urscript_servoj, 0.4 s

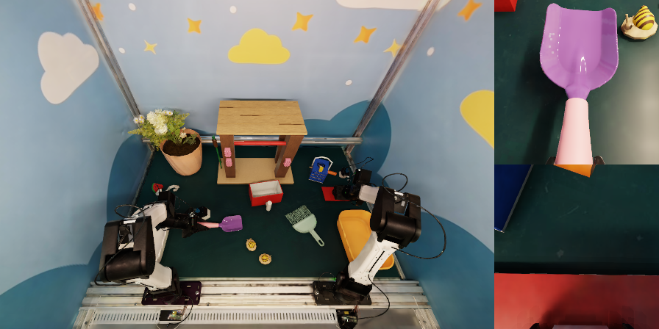R joints -18 111 61 -7 -11 -16, 429 -425 25, 54 0 -84, 0 -100 0, 51. L joints 10 88 39 -41 53 90, 233 208 71, 11 -78 -61, -99 -15 1, 22. Camera -105 57 884, 64 -2 -77, 0 -100 2
servoj([-0.3192, 1.9434, 1.0600, -0.1264, -0.1908, -0.2778]) # right
rq_move(111) # right
servoj([0.1812, 1.5367, 0.6833, -0.7161, 0.9250, 1.5775]) # left
rq_move(192) # left

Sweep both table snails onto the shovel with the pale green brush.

servoj([-0.3061, 1.7194, 1.0010, -0.3216, -0.1986, -0.3099]) # right
rq_move(110) # right
rq_move(243) # left
